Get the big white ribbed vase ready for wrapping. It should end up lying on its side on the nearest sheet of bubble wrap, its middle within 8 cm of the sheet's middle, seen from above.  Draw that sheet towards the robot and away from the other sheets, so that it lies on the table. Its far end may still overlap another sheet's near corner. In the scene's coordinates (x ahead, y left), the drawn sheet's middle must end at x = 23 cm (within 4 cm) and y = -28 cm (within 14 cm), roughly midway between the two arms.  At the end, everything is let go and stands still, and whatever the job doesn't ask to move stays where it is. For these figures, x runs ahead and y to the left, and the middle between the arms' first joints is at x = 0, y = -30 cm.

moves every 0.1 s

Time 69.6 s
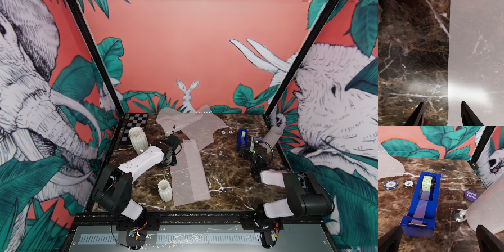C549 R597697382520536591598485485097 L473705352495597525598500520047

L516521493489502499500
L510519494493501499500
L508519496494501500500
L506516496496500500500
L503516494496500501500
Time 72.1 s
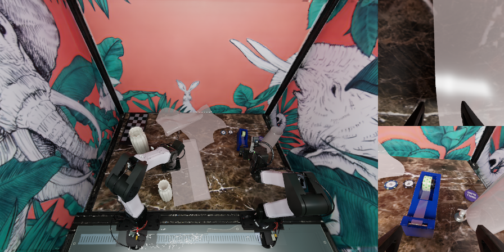C549 R597697382520536591598485485097 L477719350497599516598500518047

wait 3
L501502501
L500505501
L501505501500500500460
L501504501500500500460
L499504500500499501473
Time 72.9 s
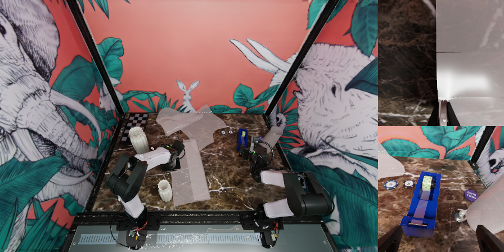C549 R597697382520536591598485485097 L476719351496598517598501518008

L501504499499500500492
L501503499499500499492
L501503499499500499492
L502500499
L502497498
L506492494
L510486489
L519485480
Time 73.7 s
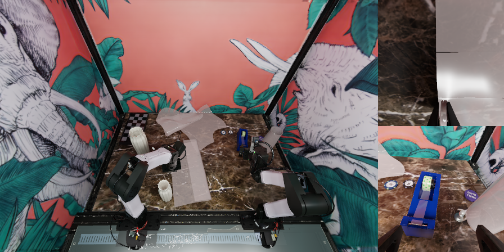C549 R597697382520536591598485485097 L478719349496599516598502518008

L525484473500499499492
L523487476
L518490482502496498492
L509492491502495498492
L504494495502496499492
